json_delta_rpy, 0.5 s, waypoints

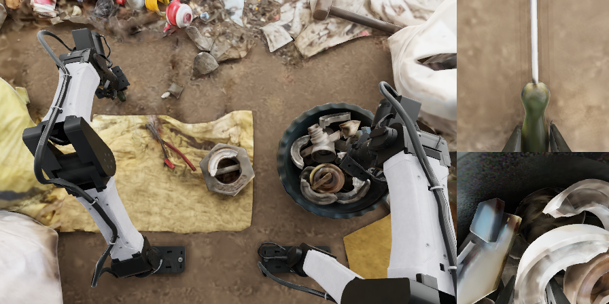R 267 -346 133, 9 -24 -97, -79 58 -22, 27. L 530 361 30, 28 18 -94, 53 -85 0, 26. Camera 141 -2 710, 25 -2 -97, 0 -100 2

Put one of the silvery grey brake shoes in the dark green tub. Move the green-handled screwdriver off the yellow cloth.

{"right": {"position": {"x": -1.8, "y": -3.9, "z": -2.5}, "rotation": {"roll": -1.1, "pitch": 0.9, "yaw": -1.0}, "grip": 0.00}, "left": {"position": {"x": -1.7, "y": 0.7, "z": -8.2}, "rotation": {"roll": -0.2, "pitch": 0.6, "yaw": 0.9}, "grip": 0.00}}
